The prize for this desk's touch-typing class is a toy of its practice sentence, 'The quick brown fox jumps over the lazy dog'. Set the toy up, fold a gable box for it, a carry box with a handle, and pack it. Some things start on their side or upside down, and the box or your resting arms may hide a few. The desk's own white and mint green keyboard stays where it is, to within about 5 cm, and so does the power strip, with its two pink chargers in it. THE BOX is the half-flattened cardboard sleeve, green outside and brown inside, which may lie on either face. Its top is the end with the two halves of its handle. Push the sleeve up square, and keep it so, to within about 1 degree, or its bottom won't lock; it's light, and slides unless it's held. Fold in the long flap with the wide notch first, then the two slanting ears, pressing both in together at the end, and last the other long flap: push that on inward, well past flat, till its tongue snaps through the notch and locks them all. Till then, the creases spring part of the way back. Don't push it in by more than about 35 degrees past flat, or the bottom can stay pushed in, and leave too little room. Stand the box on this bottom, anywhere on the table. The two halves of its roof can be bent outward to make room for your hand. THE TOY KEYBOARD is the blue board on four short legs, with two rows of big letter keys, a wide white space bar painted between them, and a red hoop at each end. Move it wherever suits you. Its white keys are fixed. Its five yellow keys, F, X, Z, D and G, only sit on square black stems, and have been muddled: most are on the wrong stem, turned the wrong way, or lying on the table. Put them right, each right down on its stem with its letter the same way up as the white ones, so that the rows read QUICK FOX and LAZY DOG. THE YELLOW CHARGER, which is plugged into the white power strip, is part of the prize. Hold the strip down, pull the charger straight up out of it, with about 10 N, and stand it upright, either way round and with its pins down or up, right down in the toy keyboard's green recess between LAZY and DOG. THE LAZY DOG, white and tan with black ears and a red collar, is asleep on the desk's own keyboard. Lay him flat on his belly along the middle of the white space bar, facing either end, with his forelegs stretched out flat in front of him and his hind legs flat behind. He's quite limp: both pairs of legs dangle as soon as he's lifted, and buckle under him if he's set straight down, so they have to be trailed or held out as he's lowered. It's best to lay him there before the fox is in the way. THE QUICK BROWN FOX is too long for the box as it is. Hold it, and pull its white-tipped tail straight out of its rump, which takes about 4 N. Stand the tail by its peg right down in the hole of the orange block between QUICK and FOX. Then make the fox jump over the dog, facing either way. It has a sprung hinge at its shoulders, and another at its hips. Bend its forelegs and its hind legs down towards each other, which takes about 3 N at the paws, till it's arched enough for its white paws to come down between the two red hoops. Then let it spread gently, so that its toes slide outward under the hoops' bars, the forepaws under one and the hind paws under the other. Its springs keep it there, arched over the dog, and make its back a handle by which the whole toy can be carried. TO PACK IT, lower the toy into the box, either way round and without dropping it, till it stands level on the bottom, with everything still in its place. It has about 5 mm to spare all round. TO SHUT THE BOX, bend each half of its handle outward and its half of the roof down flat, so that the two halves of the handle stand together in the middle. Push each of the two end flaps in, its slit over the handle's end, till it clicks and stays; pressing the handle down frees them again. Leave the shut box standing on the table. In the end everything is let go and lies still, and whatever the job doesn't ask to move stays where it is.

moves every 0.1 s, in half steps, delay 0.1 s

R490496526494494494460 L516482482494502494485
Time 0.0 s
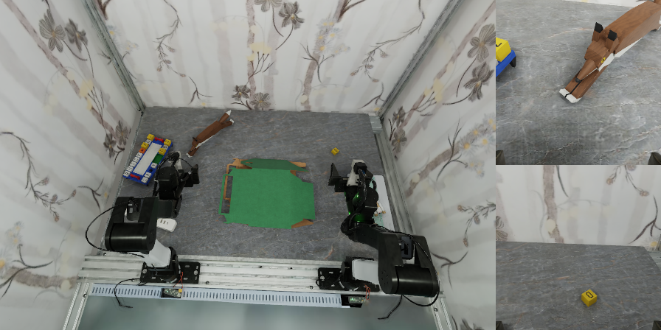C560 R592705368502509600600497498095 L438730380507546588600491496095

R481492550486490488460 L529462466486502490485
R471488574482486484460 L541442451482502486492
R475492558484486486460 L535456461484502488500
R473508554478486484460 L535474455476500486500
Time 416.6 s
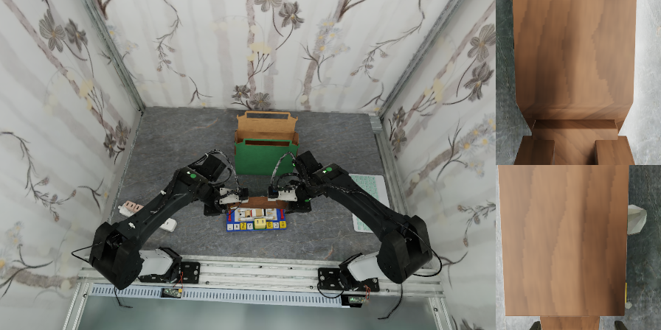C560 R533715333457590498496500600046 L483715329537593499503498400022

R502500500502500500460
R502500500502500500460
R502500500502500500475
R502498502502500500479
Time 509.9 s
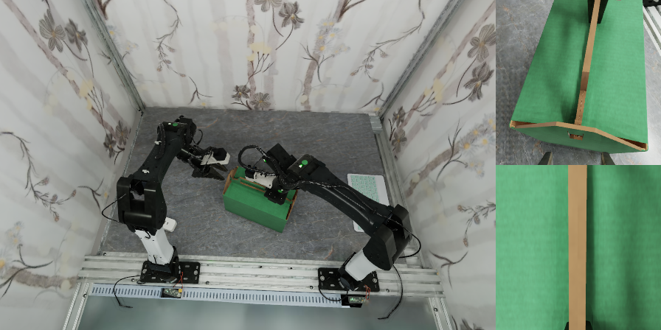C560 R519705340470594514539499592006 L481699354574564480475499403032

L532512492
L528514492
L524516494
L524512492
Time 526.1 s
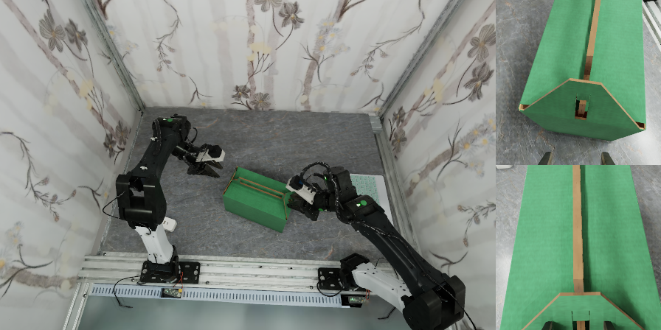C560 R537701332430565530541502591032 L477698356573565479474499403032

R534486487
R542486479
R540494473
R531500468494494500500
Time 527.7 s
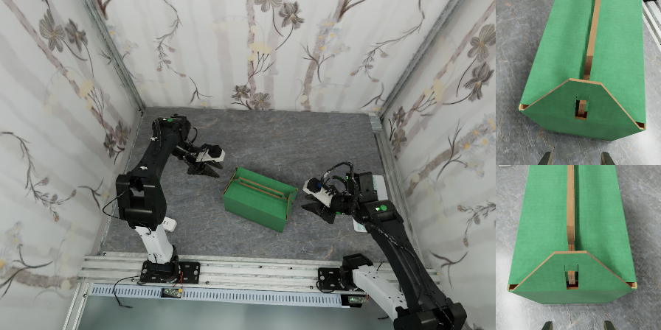C560 R548697329429563532541499591032 L477698356573565479474499403032

R502496488
R502494488
R502496488
R502494488
R502494488
R502494488
R502494490
R502496490
R502496490
R502498490
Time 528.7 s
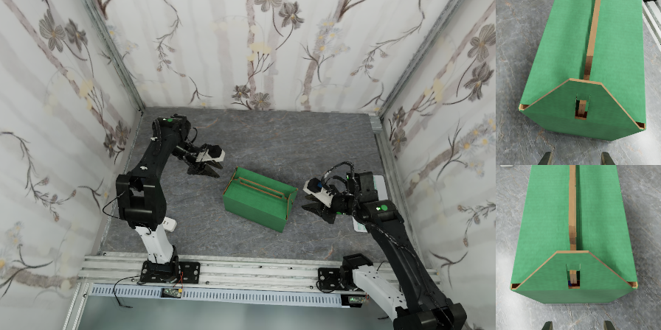C560 R548697329429563532540500591032 L477698356573565479474499403032

R502498492
R502498492
R502498492
R502498492
R502498492
R500498492
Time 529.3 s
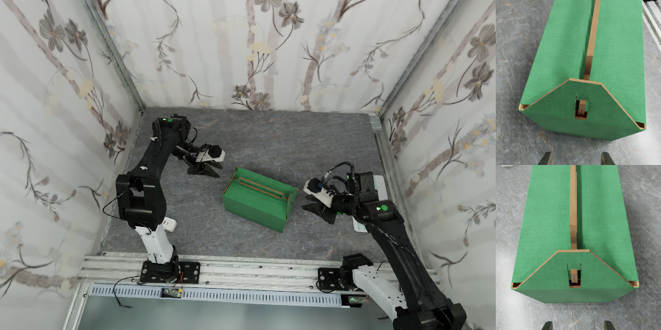C560 R548697329429563531540500592032 L477698356573565479474499403032

R500496494
R500496496
R500496496
hold
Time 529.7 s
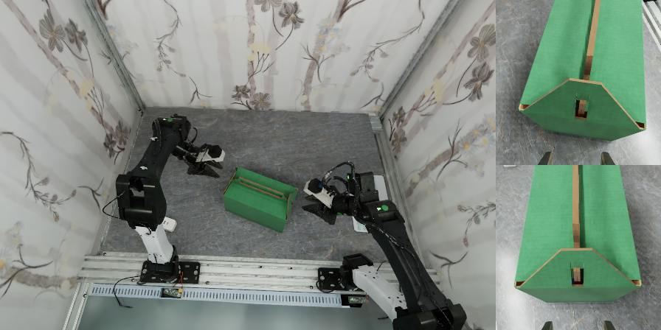C560 R548697328429563531540501592032 L477698356573565479474499403032

hold
R486506506
R470512514
R458518525
R456526531
R472526528498506498500
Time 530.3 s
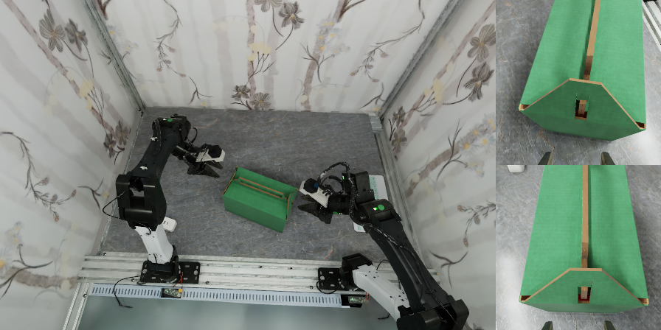C560 R543696329427561529537500593032 L477698356573565479474499403032

R476526526498508496500
R478520524500506498500
R478518518500506498500
R484522518500506498500
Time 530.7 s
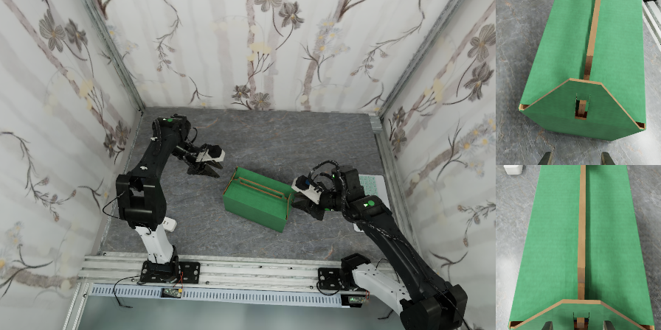C560 R539698332427562528537501593032 L477698356573565479474499403032

R488522514500506496500
R486520514498506496500
R484516514496506496500
R484516514498504496500
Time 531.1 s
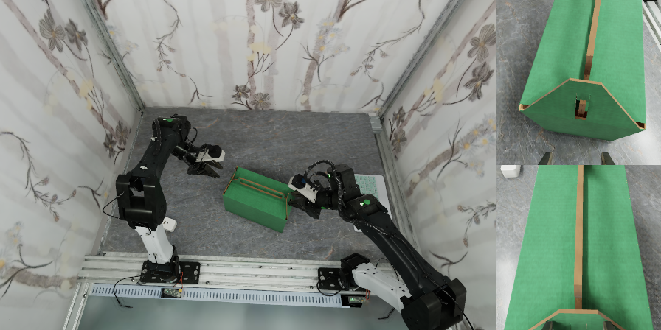C560 R536698333427562529537501593032 L477698356573565479474499403032

R486514514
R490510514
R492508512
R494510512
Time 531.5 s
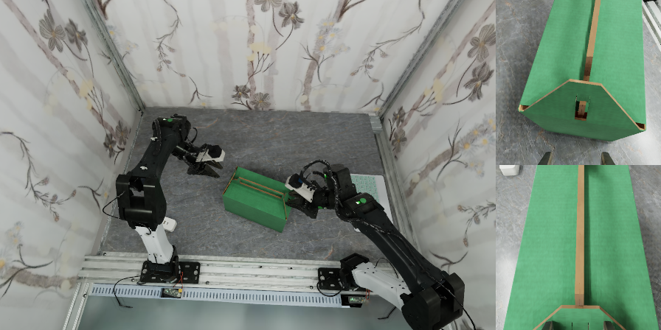C560 R535699333428563528537501593032 L477698356573565479474499403032

R494510510
R494510510
R494510510
R494510510
R496510510
R496510510
R496510508
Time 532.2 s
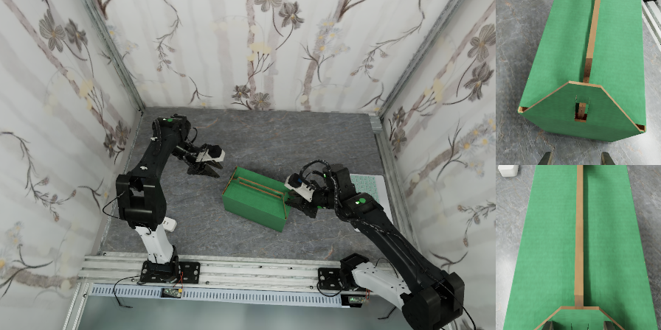C560 R535699334428563529538501593032 L477698356573565479474499403032

R498510506
R498510506
R498510506
R498510506
R498510506
R498512506
R498510506
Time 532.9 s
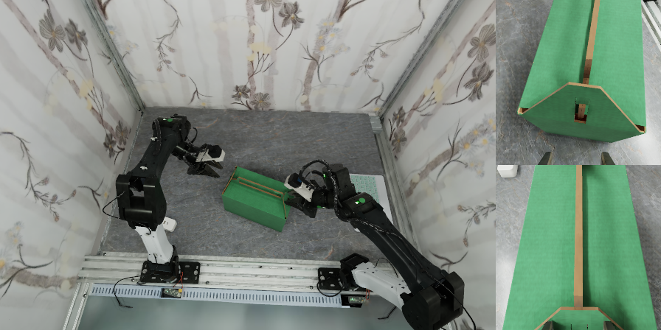C560 R534699334428562529538500593032 L477698356573565479474499403032

R500512504
R502512502
R502512502
R502512502
R502512502
R502512502
R502512502
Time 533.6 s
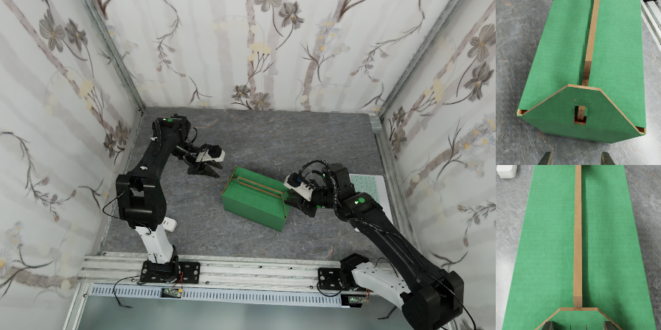C560 R534699334428562530538500592032 L477698356573565479474499403032

R502510500
R502510498
R502510496
R502510496
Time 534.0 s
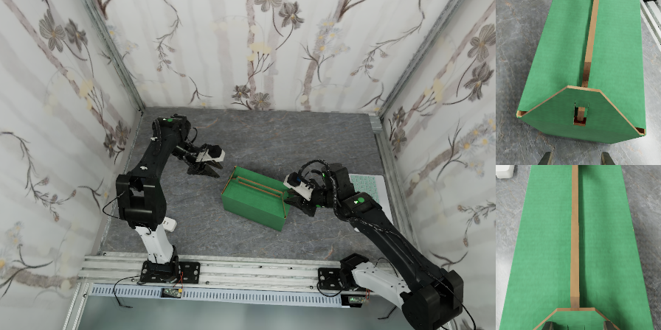C560 R534699335428562531539499592032 L477698356573565479474499403032

R514508492
R526506488
R540502479
R546492473
R538480471
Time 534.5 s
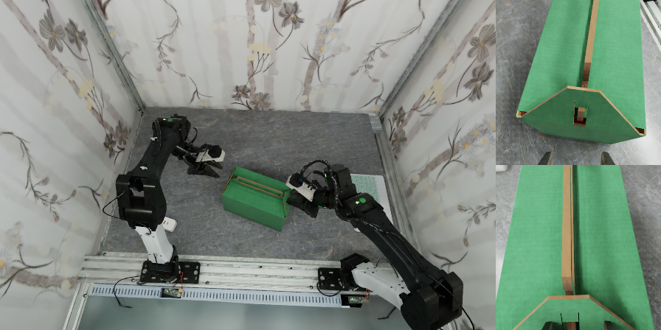C560 R538701335430564531541500591032 L477698356573565479474499403032

R530478470500494504500
R522478472500492504500
R520476474500492506500
R516474476502492506500
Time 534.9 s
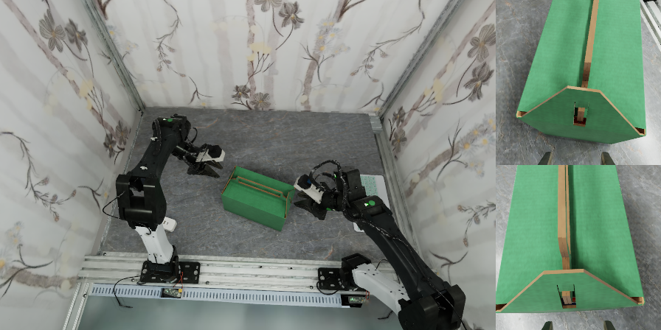C560 R543701333431565532542501591032 L477698356573565479474499403032

R514472478504492506500
R512468478504492506500
R512466480504492506500
R508468484504492506500
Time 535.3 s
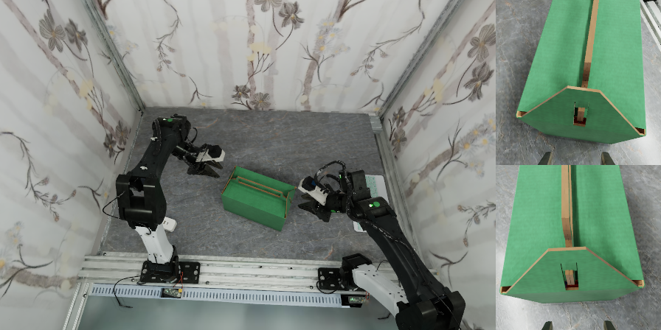C560 R546701331431566531542502591032 L477698356573565479474499403032

R502466488506494508500
R498466490506494508500
R496466490506494508500
R496466492506494508500
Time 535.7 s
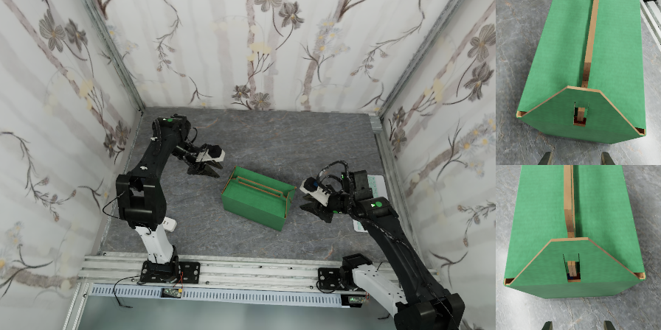C560 R547701330431566530541502591032 L477698356573565479474499403032

R498466492506494506500
R498466494508496506500
R498466494508496508500
R498466494508496508500
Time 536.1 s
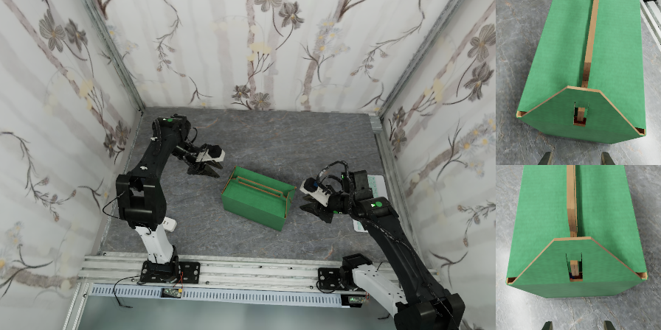C560 R547701330431566529541502591032 L477698356573565479474499403032

R498468494506496508500
R496468494506496506500
R496470494506496506500
R496470494506496506500
R496470494506496506500
R496470496506496506500
R498470496506496506500
R496472494506496506500
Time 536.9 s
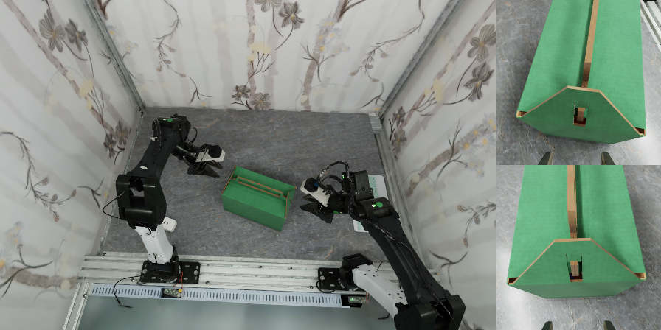C560 R547700330431566530541502591032 L477698356573565479474499403032

R498474494504496506500
R498476494504496506500
R498476494504496506500
R498478496504496506500
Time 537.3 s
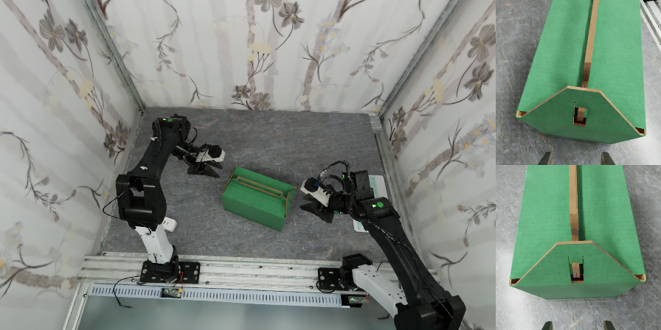C560 R547699330430565529540502591032 L477698356573565479474499403032

R498478496506496506500
R498478496506498504500
R498478496504498504500
R498478498504498504500
